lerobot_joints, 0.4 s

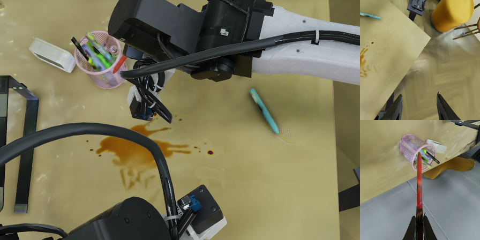R joints 57 116 112 -49 20 -101, 339 4 234, 60 30 -74, 29 78 55, 8. L joints -85 96 125 -91 11 -16, -3 53 351, -15 -48 -87, -93 -24 29, 44. Camera 5 2 873, 28 -1 -96, -32 -94 -8
{"right_j1.pos": 56.5, "right_j2.pos": 115.7, "right_j3.pos": 112.5, "right_j4.pos": -49.0, "right_j5.pos": 20.2, "right_j6.pos": -101.3, "right_grip.pos": 9, "left_j1.pos": -85.1, "left_j2.pos": 96.3, "left_j3.pos": 124.7, "left_j4.pos": -90.8, "left_j5.pos": 11.5, "left_j6.pos": -15.9, "left_grip.pos": 48}

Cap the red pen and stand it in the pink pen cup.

{"right_j1.pos": 63.8, "right_j2.pos": 135.3, "right_j3.pos": 139.4, "right_j4.pos": -58.2, "right_j5.pos": 43.3, "right_j6.pos": -113.0, "right_grip.pos": 0, "left_j1.pos": -86.9, "left_j2.pos": 98.4, "left_j3.pos": 128.4, "left_j4.pos": -93.4, "left_j5.pos": 9.6, "left_j6.pos": -15.2, "left_grip.pos": 48}
